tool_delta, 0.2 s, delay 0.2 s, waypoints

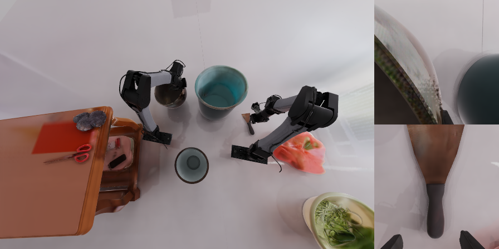R 442 818 269, -1 100 0, 99 1 13, 56. L -99 692 528, 22 90 36, 97 -26 4, 7. Camera 916, -10 95 30, 100 10 0

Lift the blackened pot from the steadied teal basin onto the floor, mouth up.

R499499500500499500501 L477477519509492502493
